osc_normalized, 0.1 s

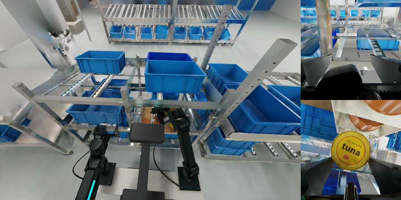R 534 -85 96, 90 3 -43, -13 97 -20, 67. L 245 255 259, 100 -3 -9, 3 100 -1, 84. Camera -113 -30 951, 65 3 -76, 5 -100 0

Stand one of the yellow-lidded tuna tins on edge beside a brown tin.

[0.003, 0.011, -0.002, 0.034, -0.012, -0.016, -0.09, 0.000, 0.000, 0.000, 0.000, 0.000, 0.000, -1.00]
